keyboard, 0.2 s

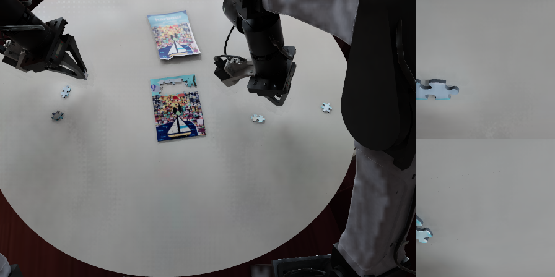R 169 507 310, 39 91 -15, 34 1 94, 18. L -238 508 359, 44 90 -7, 10 2 99, 14. Camera 545, 5 92 39, 100 -5 0

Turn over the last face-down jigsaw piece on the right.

R> a6 f18 w1 k2 x2 L> a5 f19 s1 k2 x3
